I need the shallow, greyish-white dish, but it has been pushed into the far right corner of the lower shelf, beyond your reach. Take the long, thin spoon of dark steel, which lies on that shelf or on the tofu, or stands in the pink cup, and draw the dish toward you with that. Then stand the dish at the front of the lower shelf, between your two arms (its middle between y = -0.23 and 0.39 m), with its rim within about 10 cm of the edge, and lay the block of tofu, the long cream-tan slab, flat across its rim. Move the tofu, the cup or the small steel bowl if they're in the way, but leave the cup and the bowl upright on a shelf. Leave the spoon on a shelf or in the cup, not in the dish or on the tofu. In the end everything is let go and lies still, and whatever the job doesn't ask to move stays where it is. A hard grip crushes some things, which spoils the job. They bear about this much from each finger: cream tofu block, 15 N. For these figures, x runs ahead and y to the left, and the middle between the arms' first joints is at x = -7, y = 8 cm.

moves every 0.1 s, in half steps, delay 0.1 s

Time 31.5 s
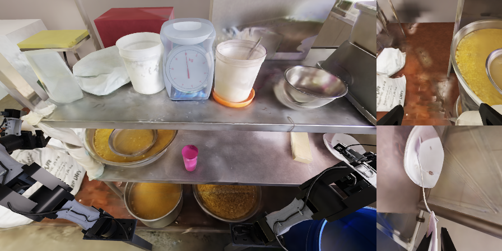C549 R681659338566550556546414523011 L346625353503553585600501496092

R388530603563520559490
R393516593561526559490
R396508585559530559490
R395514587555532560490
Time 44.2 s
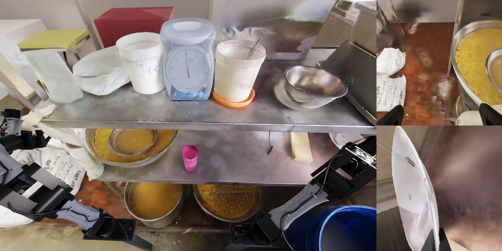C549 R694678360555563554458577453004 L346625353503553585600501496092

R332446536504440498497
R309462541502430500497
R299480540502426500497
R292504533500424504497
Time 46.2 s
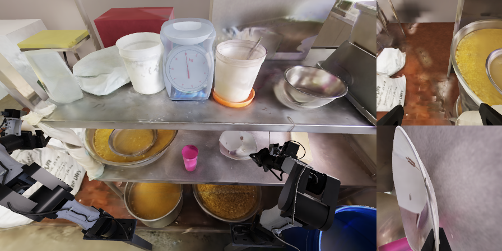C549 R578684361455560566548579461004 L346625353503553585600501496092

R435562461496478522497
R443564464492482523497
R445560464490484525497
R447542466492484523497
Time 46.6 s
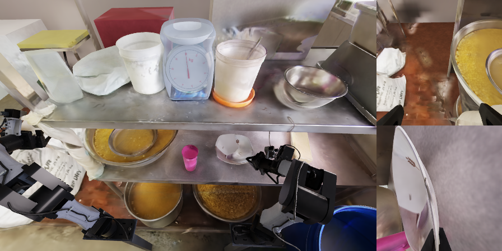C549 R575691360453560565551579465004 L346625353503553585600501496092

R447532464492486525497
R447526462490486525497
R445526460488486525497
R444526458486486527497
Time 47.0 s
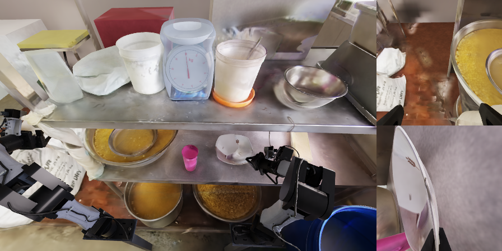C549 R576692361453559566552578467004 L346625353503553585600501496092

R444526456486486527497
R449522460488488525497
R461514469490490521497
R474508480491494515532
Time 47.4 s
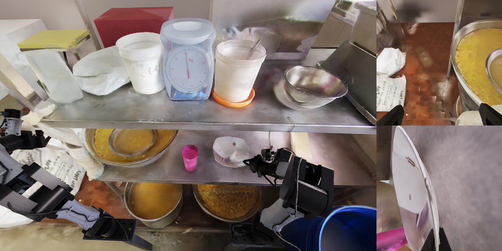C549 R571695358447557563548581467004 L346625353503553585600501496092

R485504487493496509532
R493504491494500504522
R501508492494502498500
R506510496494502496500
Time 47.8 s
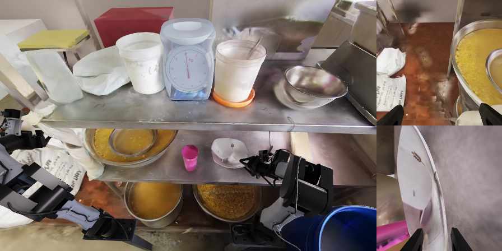C549 R568694356441554560544584468034 L346625353503553585600501496092

R506508496494502496500
R506508498496504496500
R508506501498504496500
R508506503500504494500
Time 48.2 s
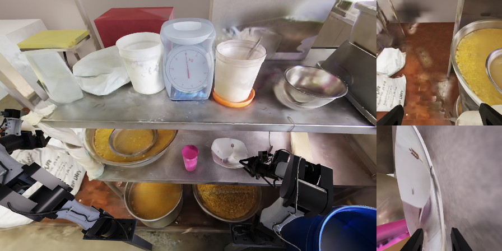C549 R568695355441555559543584466034 L346625353503553585600501496092

R508504503
R506504504
R504502502
hold
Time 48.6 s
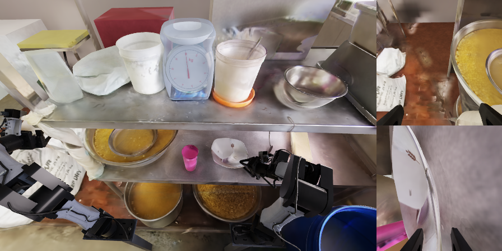C549 R568695355442556559545582465034 L346625353503553585600501496092

hold
R502496504
R502496504
R500496502
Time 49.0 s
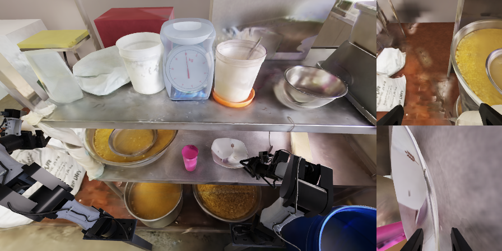C549 R569696355443557559545582465034 L346625353503553585600501496092

hold
hold
hold
R507490493
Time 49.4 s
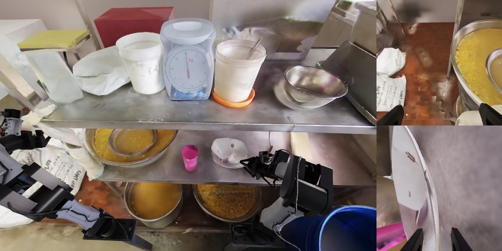C549 R569696355443556560545582465034 L346625353503553585600501496092

R515484485
R526470474
R537460463
R558454477507496491507
R574450494513496483507
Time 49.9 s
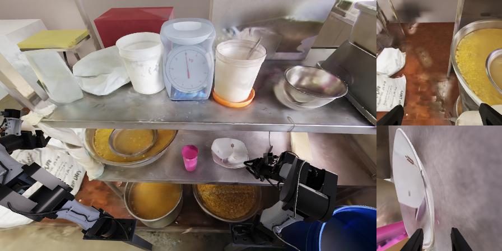C549 R574693352446558561545581463036 L346625353503553585600501496092

R600450518517496467516
R621452534520496452512
R640454549515496439519
R651462558509496431513
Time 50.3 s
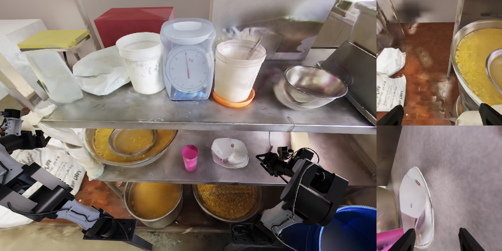C549 R591684357458559569558575470056 L346625353503553585600501496092

R655468558507498433519
R659472555507500435512
R668480547509500441517
R678484544513500441511
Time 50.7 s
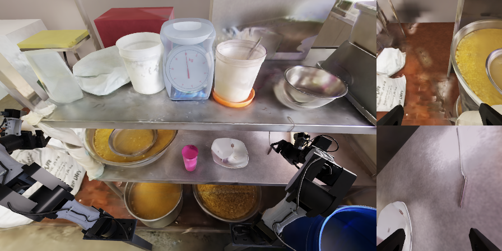C549 R614676367479564574579555474080 L346625353503553585600501496092

R686498543513500441509
R688508543511498441500
R670528563501498440500
R653544580491498441500
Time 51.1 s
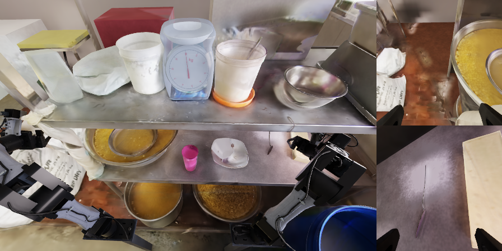C549 R641677374496563577590536475091 L346625353503553585600501496092

R612552589484500445500
R578554594478502452500
R542544577479502462500
R533534562483504469500
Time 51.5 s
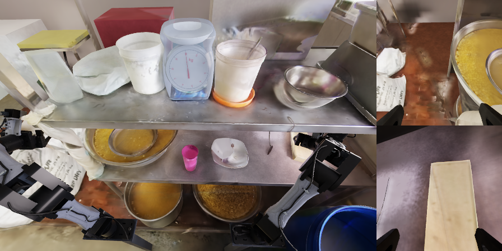C549 R656685387511568573595513473091 L346625353503553585600501496092

R532522529488504477500
R533516513493504483500
R529510506495502486500
R525508506497500490500
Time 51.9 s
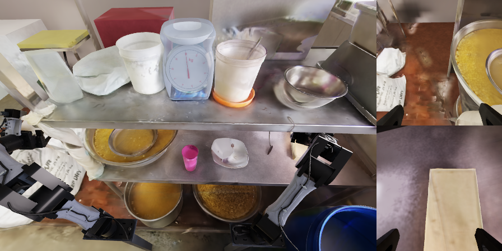C549 R656687392517571569596504472091 L346625353503553585600501496092

R525508506499500490500
R523508506499500492500
R516510505500500494500
R510506503
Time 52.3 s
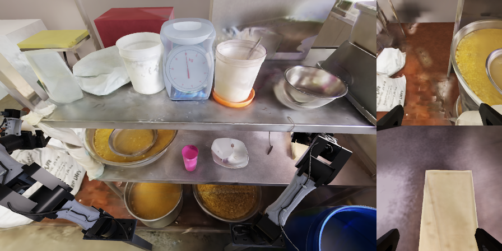C549 R658688392519571568596502472091 L346625353503553585600501496092

R506498504
R504494504
R504496502
hold
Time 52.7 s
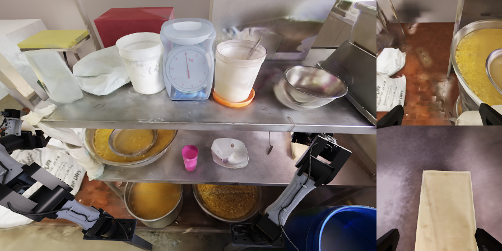C549 R659688393520571568596500472091 L346625353503553585600501496092

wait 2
R506502494
R511502489498502502500
R515502485498504502500
R515502485
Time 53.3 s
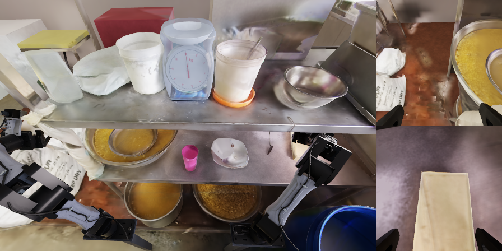C549 R660688393520570568596500472091 L346625353503553585600501496092

R507504487
R501504492
R498506494
R498506494
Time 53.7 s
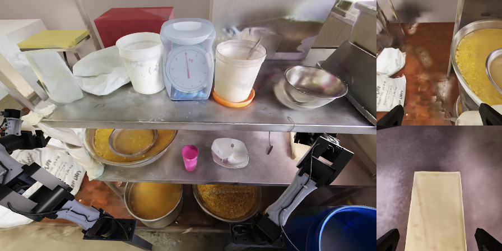C549 R662688391522570568595499470091 L346625353503553585600501496092

R498506494
R496506494
R496506494
R496506494
R496506494
R496504496
R496502498
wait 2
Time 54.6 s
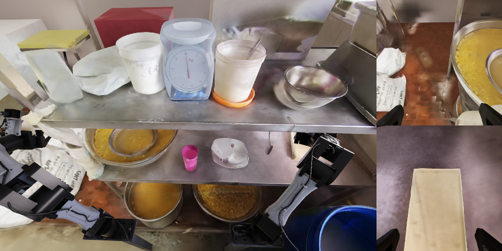C549 R662688391521571567595500470091 L346625353503553585600501496092

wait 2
R496508502
R494520502
R494534502
R496546502
R496554502
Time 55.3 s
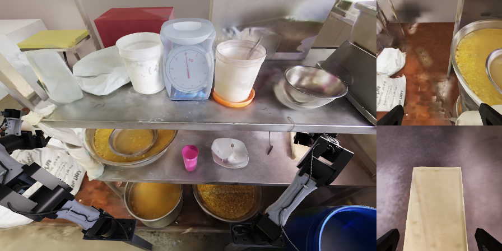C549 R662690391521571567595500470091 L346625353503553585600501496092

R496554502
R496536502
R496520504
R496508504506500496500
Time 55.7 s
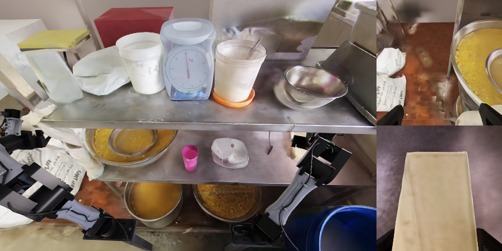C549 R661697390520572566595501470091 L346625353503553585600501496092

R496506504504500496500
R494506502
R496504502
R496504502
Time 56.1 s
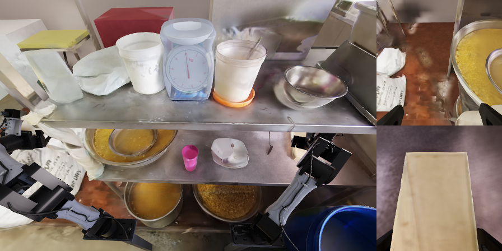C549 R661697391521571567595500470091 L346625353503553585600501496092

hold
hold
R502496500
hold
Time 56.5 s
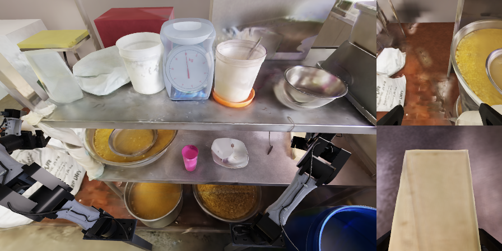C549 R661698390521571567595500470091 L346625353503553585600501496092

hold
hold
R500498500500500500495
R500498500500500500495
R500498500500500500495
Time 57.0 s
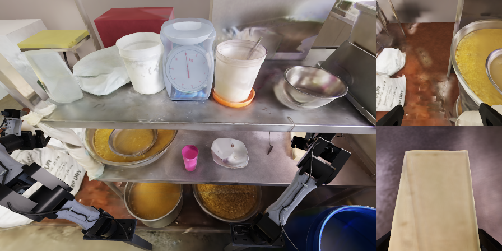C549 R661698391521571567595500470088 L346625353503553585600501496092

R500498500500500500495
R500498500500500500495
hold
hold
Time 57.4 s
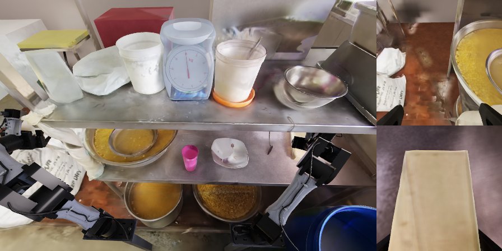C549 R661698391521571567595500470081 L346625353503553585600501496092

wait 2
R500498500500500500495
R500498500500500500495
R500498498500500500495
hold
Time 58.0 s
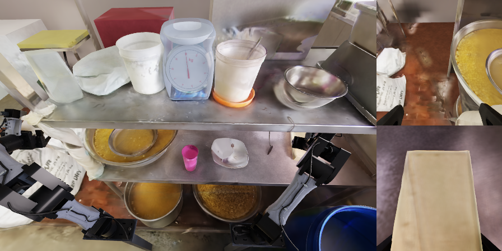C549 R661698391521571567596500470076 L346625353503553585600501496092

hold
hold
R500498500500500500495
R500498500500500500495
R500498500500500500495
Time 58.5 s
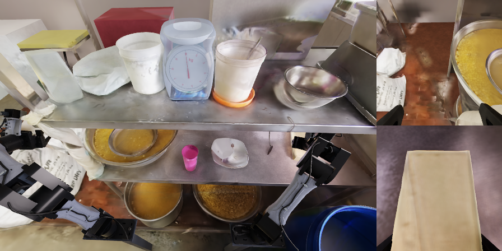C549 R661698391521571567596500470076 L346625353503553585600501496092

R500498500500500500508
hold
hold
hold
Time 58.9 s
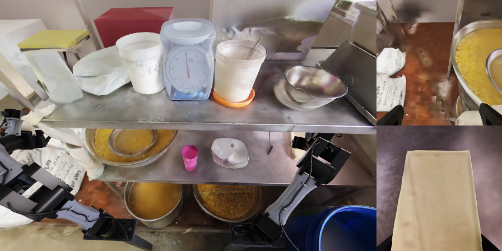C549 R661698391521571567596500470076 L346625353503553585600501496092

R500486500502500500500
R500472500504500500500
R500458500506500498500
R500444500508500497500
R498432502510500497500
R500420502512500495500
R502420504512500495500
R505422508514500495500
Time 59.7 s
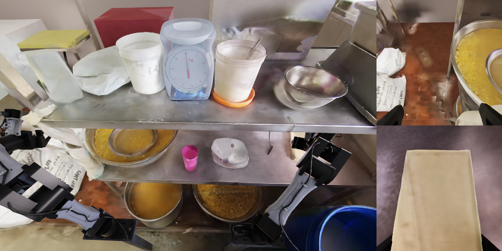C549 R660698390520572567596501470076 L346625353503553585600501496092

R509422511515500493500
R511420513515500493500
R511420513515500493500
R511420513515500493500
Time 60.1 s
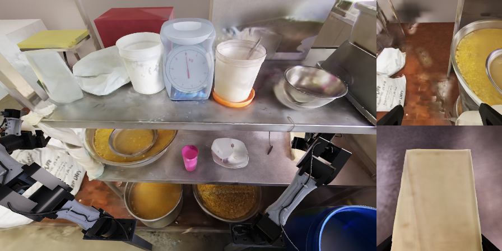C549 R659698389519573566595501470076 L346625353503553585600501496092

R511422515517500491500
R516426519517500489500
R518432523519498488500
R518446523517498489500
